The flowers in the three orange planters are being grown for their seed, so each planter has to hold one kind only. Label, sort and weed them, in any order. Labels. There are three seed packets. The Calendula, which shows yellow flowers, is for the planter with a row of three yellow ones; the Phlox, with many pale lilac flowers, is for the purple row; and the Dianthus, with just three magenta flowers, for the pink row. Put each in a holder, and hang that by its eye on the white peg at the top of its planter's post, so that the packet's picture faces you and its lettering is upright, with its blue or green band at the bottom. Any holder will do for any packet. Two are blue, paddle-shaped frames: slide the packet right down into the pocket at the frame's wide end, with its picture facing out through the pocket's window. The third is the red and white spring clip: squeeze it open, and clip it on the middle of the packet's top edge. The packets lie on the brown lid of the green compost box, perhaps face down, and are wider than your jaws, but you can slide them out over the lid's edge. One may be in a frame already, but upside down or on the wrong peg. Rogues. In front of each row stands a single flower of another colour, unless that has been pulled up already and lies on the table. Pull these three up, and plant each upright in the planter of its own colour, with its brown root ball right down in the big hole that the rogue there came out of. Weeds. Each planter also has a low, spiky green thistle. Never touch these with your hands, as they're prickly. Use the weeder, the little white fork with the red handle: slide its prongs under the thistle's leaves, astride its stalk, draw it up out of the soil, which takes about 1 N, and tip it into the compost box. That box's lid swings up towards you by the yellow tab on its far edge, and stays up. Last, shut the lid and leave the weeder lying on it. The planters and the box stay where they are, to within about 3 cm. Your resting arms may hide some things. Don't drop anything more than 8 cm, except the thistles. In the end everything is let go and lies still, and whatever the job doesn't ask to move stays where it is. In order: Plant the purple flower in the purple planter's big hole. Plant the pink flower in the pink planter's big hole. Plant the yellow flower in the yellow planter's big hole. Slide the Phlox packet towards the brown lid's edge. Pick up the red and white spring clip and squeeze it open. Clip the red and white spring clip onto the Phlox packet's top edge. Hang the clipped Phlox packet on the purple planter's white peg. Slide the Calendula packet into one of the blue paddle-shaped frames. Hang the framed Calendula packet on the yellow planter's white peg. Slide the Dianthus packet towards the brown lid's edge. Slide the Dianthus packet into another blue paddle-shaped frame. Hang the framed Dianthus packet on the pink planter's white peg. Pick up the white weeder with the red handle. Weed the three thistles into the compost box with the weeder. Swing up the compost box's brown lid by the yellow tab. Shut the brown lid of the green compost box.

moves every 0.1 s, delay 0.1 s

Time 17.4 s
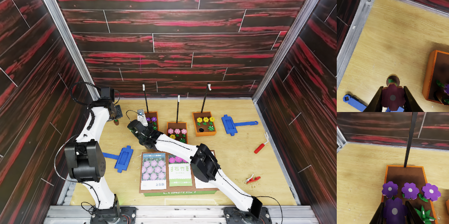C551 R468701390481546587598501520031 L430689391484586549594499534030

R500500500500500500490
R500500500500500500490
hold
hold
